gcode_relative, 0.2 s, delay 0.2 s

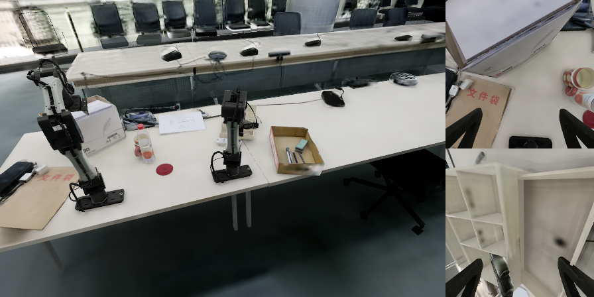R 326 -455 65, 64 -27 -72, -65 30 -69, 94. L 276 361 310, 45 2 -89, 3 -100 -1, 94. Camera -793 -48 849, 75 -20 -63, -26 -96 0

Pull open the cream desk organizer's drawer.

T1 G91 G1 X-27.9 Y1.1 Z24.0 A2.2 B3.5 C12.9 S94.0
